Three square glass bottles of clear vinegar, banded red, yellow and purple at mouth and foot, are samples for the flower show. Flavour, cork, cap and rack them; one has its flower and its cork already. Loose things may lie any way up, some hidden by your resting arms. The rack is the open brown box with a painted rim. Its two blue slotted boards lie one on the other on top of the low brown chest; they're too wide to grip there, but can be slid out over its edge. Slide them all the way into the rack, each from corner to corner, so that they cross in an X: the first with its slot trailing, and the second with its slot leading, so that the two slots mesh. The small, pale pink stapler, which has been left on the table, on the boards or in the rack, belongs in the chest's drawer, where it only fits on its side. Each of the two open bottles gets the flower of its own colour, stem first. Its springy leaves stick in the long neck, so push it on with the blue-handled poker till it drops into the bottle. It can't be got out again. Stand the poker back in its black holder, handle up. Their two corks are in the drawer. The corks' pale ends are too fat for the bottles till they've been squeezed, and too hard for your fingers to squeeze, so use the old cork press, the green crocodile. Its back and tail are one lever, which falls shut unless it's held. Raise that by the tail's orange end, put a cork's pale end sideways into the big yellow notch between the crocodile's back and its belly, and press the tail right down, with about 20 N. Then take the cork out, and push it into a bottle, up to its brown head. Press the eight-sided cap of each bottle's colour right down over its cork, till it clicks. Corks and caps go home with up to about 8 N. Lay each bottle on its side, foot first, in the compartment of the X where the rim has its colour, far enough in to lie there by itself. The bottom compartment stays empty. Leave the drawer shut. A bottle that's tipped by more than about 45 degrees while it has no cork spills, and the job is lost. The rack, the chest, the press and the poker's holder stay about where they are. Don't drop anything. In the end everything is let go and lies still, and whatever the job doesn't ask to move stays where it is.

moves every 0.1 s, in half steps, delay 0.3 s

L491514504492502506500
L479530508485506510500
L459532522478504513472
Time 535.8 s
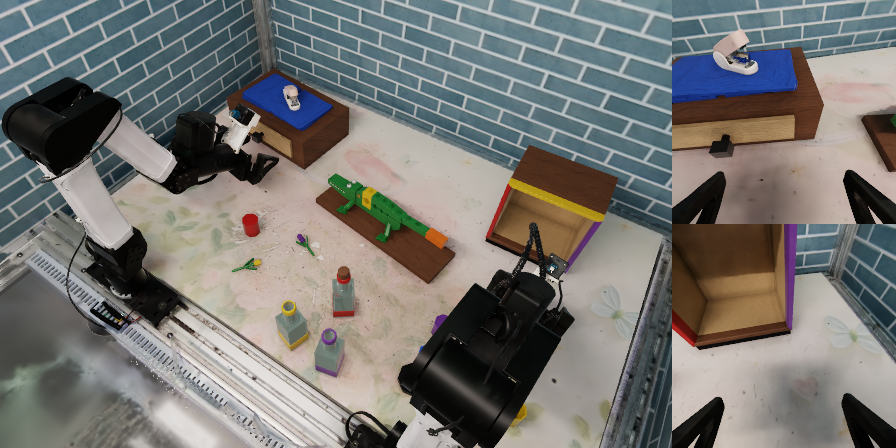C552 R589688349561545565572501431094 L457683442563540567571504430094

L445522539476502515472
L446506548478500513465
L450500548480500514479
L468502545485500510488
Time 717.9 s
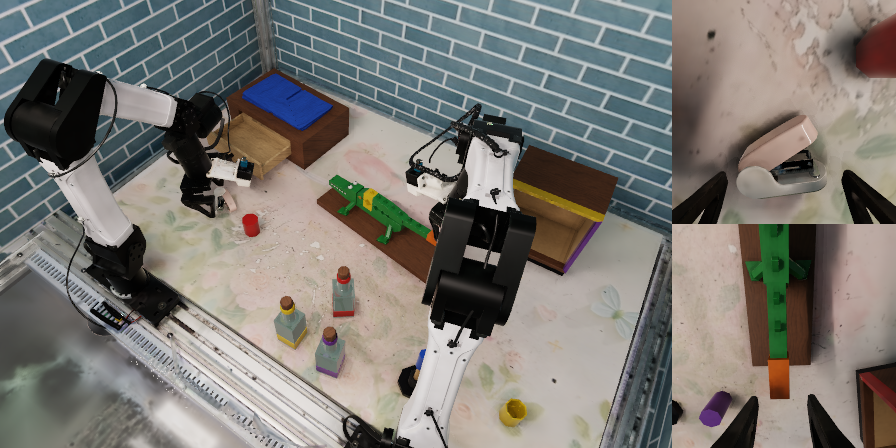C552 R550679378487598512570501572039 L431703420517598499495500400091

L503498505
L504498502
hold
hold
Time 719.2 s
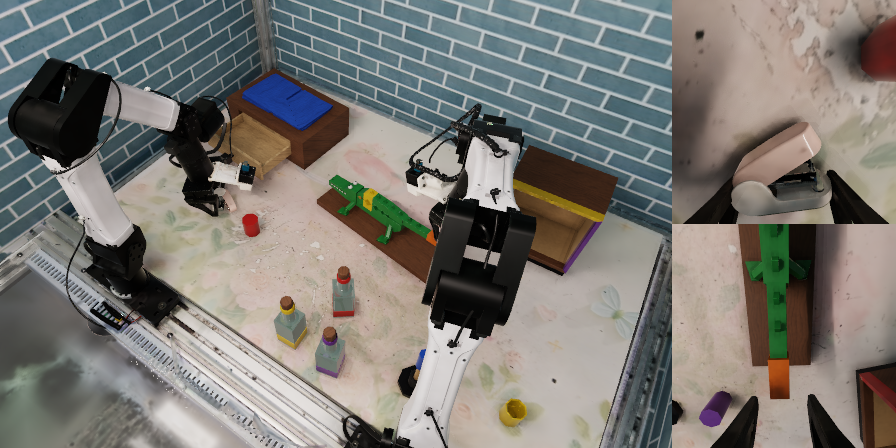C552 R550679378487598512570501572039 L432704420518598499494500400066

L497488495497500502490
L492476486493500505490
L491458484492498506490
L491444484493498505490
L485424476493490505490
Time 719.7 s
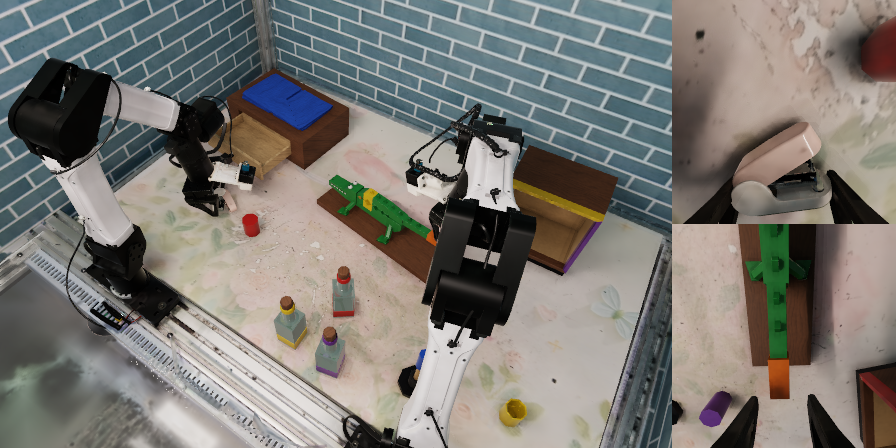C552 R550679378487598512570501572039 L432704419517598498495499400066

L480410468492482506490
L475380469492470506490
L473358473493460507490
L483352504498450504490
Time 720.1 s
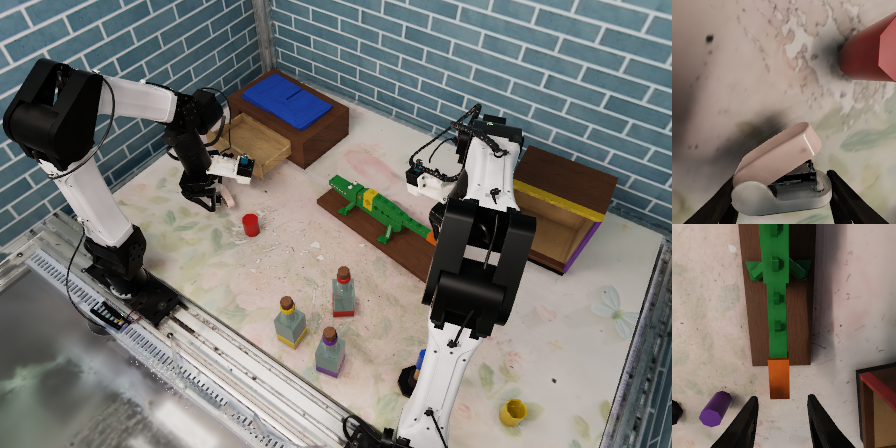C552 R550679378487598512570501572039 L431697418516599495497496400066

L492360530502444503490
L505400565504438502490
L513436591504436502490
L527492618503438500490
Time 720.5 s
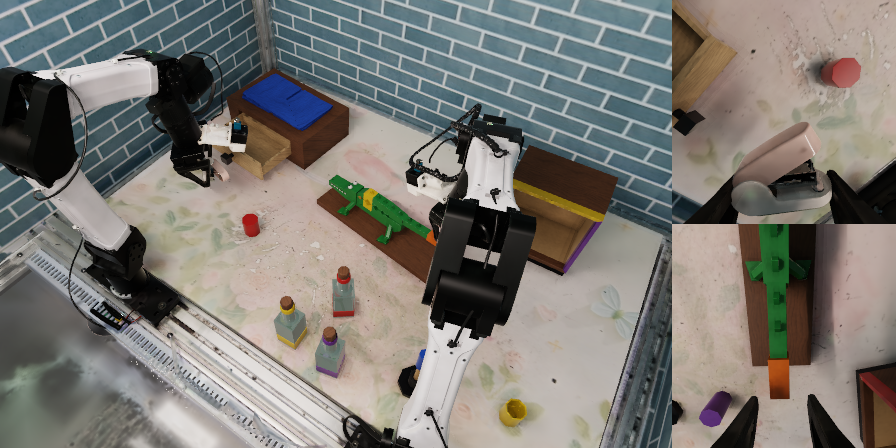C552 R550679378487598512570501572039 L432676420518598500514497401066

L537524635506438501490
L541554640509446499490
L544568641513452498490
L537574621513462498490
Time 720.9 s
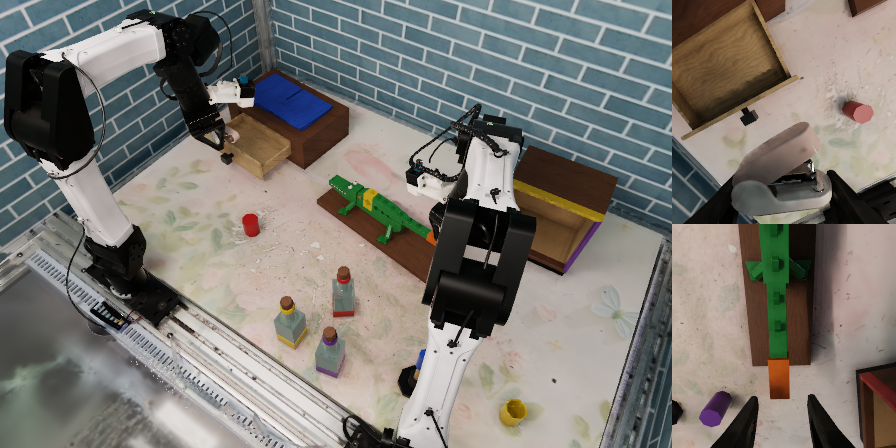C552 R550679378487598512570501572039 L437667434518598506541498409066

L533572604513468498490
L524558579513478501490
L520544562513484501490
L511530543513492501490
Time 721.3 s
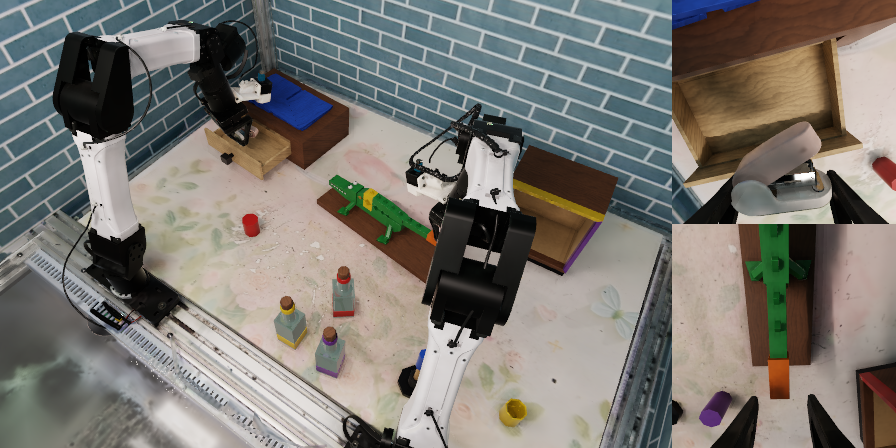C552 R550679378487598512570501572039 L443684453515599508562496422066

L506522533513496501490
L500520520510498500490
L493528507505498504490
L490526500
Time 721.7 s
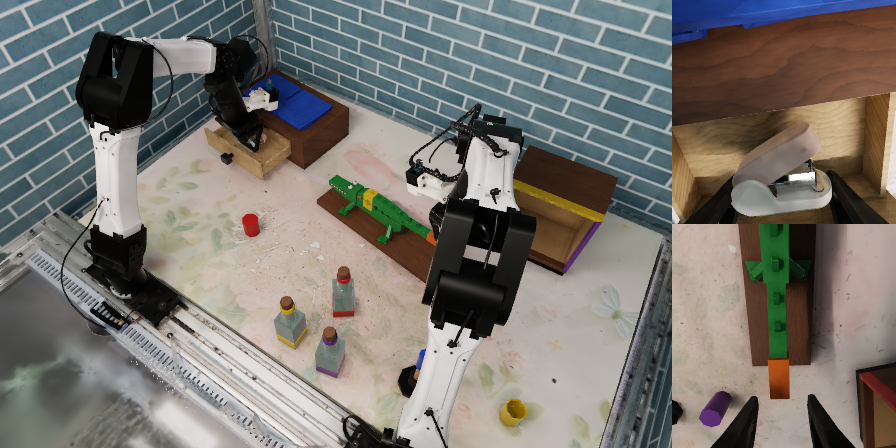C552 R550679378487598512570501572039 L446692458515598510566497425066

L491518501
L493508505
L492504506503500505490
L492504506
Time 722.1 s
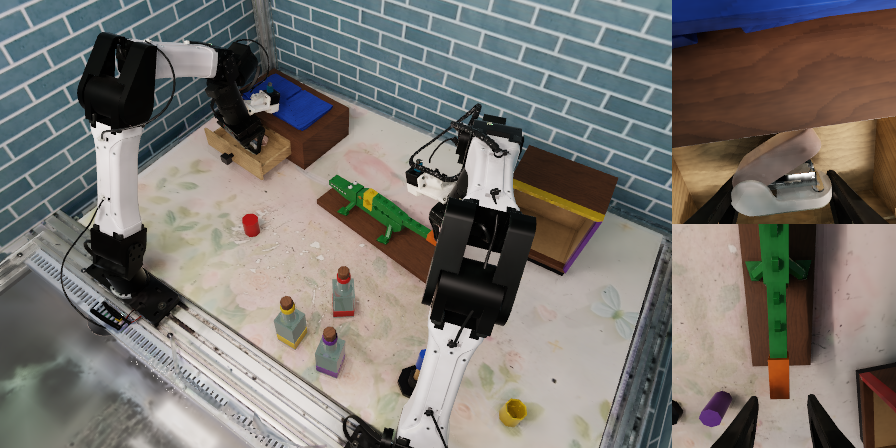C552 R550679378487598512570501572039 L446695458515598510566497425066

L492504503
L494504502
L497504500
hold
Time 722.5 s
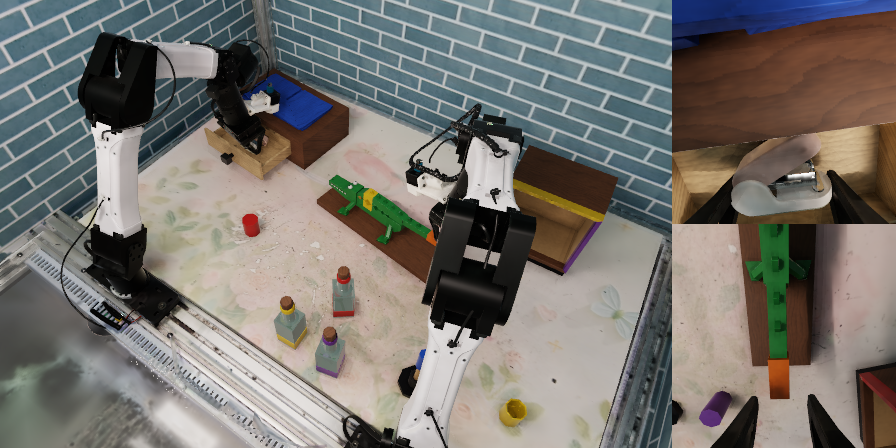C552 R550679378487598512570501572039 L446695459515598511567499425066

hold
hold
hold
L502500499500500500514
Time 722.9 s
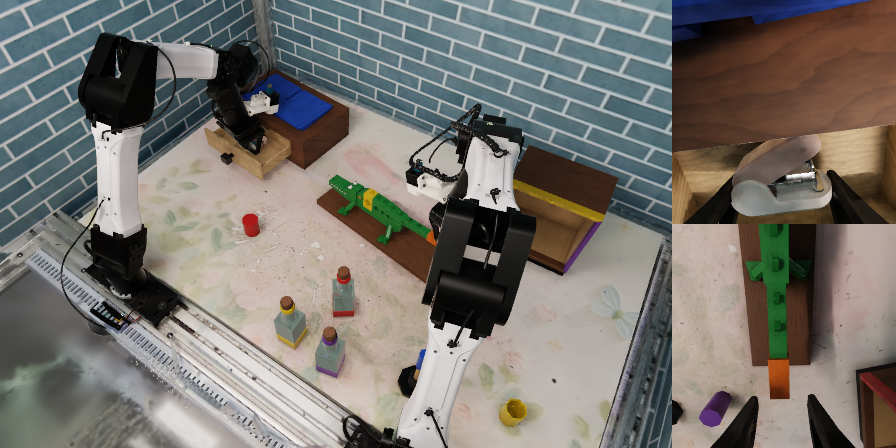C552 R550679378487598512570501572039 L445695459514598512567500426066

L500500500500500500513
L500500500500500500510
hold
hold
hold
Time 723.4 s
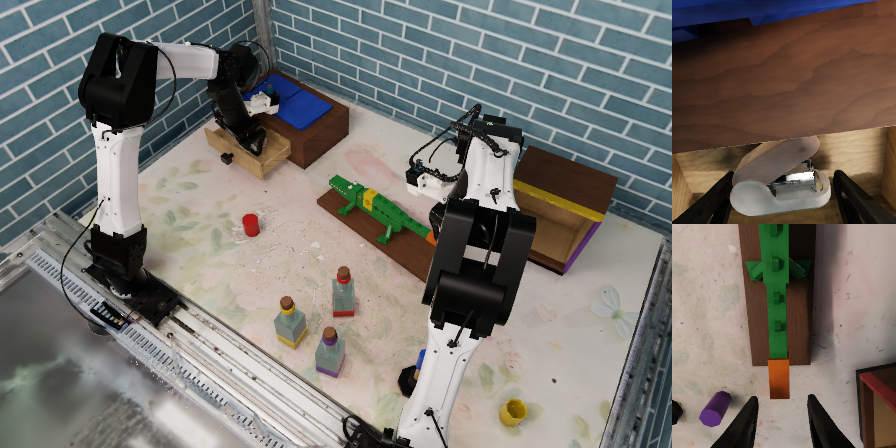C552 R550679378487598512570501572039 L445695459514598512567500425078

L493490493498500501500
L488478486494500502500
L487462485
L486444488497500500500
L488420486505498494500
L488400484512498489500
L477370465522496482489
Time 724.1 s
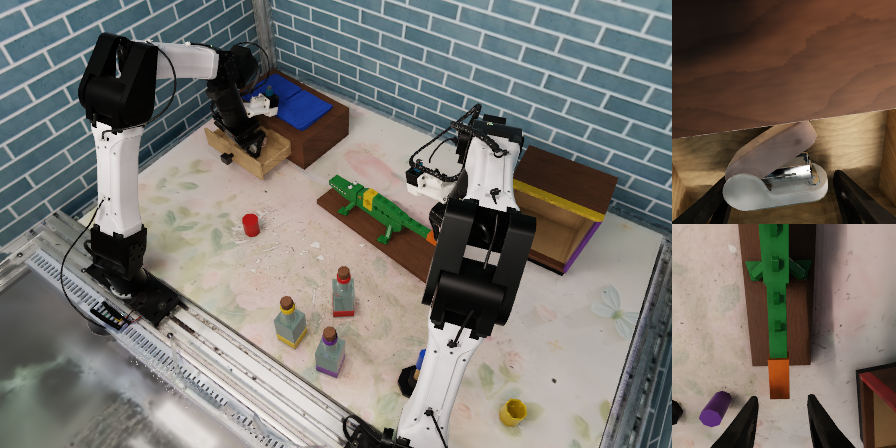C552 R550679378487598512570501572039 L444696457512599508567498426078

L467360443524496475489
L457374430528494470470
L458390434534492466476
L467430457537494466468
